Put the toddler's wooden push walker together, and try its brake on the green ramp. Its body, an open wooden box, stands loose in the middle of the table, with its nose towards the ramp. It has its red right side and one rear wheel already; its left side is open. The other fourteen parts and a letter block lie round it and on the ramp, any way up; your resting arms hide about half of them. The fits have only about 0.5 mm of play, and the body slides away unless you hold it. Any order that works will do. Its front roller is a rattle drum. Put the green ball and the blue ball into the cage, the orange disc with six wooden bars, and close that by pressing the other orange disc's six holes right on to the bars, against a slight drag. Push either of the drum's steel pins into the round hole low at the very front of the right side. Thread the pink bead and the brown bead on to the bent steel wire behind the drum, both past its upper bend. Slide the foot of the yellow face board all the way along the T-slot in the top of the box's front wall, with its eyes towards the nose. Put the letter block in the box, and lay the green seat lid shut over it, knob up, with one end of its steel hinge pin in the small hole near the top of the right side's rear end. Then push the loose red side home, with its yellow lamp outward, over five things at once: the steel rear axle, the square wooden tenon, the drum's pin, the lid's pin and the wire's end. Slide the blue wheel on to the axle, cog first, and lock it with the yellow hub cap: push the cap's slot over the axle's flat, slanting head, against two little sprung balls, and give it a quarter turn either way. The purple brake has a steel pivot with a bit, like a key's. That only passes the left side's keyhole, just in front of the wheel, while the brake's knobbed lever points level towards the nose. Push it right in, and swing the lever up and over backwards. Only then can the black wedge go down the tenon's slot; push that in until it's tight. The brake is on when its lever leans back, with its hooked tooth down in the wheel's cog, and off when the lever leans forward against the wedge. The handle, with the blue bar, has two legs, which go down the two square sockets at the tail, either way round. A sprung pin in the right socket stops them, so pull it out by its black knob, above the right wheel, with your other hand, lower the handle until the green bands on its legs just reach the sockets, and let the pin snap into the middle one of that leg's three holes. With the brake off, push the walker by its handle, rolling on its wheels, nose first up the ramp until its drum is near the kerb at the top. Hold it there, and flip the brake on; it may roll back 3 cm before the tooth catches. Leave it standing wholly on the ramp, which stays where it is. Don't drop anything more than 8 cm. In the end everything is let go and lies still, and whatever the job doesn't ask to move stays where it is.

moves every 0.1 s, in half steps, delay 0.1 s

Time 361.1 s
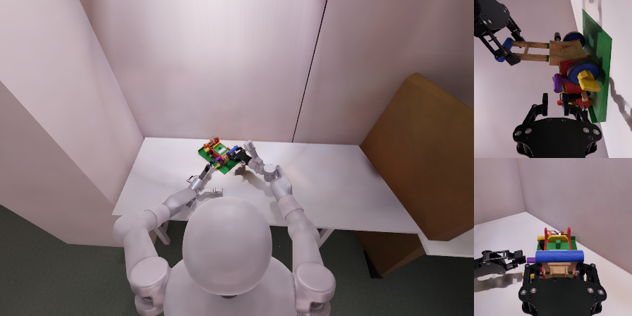C550 R486740460427512567568500574057e558722340 L462754454548490587475594524023e399716339

L498504496
L500504498
L498504498
L498504498
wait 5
